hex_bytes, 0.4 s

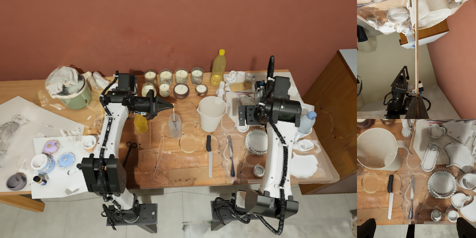R 263 681 421, -1 88 47, 100 0 2, 94. L -43 685 472, 92 36 14, -4 -27 96, 2. Camera 1000, -2 85 52, 100 2 0

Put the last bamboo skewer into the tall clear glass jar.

80080080080080080000098D84A8908517FF73CFFF
